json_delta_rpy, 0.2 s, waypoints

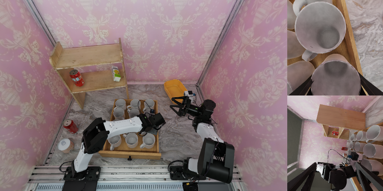R 315 -224 280, 41 91 1, 14 -6 -99, 94. L 262 -90 72, 41 -9 -91, -28 -96 -3, 77. Camera -125 -55 890, 63 0 -77, 0 -100 -1

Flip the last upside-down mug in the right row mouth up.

{"right": {"position": {"x": 0.1, "y": 0.0, "z": -0.6}, "rotation": {"roll": 0.1, "pitch": 0.4, "yaw": 0.0}, "grip": 1.00}, "left": {"position": {"x": -1.5, "y": 3.5, "z": 13.2}, "rotation": {"roll": -1.0, "pitch": 0.1, "yaw": 0.6}, "grip": 0.93}}
